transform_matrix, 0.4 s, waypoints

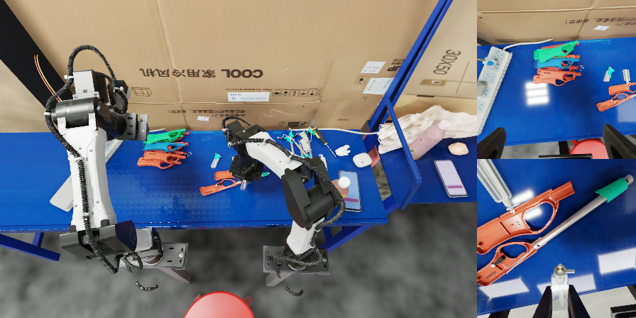R 245 -59 77, -6 2 -100, -29 -96 -1, 15. L 278 272 312, 47 -2 -88, 0 -100 2, 94. Camera -155 -32 951, 48 0 -88, 3 -100 2
right matrix: 0.954 -0.292 -0.061 0.245 -0.291 -0.956 0.025 -0.059 -0.066 -0.006 -0.998 0.077; gripper: 0.015
left matrix: 0.881 -0.004 0.472 0.278 0.004 -1.000 -0.016 0.272 0.472 0.016 -0.881 0.312; gripper: 0.094

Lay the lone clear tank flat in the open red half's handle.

right matrix: 0.592 -0.803 -0.066 0.238 -0.800 -0.595 0.073 0.023 -0.098 0.009 -0.995 0.082; gripper: 0.010
left matrix: 0.881 -0.004 0.473 0.278 0.004 -1.000 -0.016 0.272 0.473 0.016 -0.881 0.312
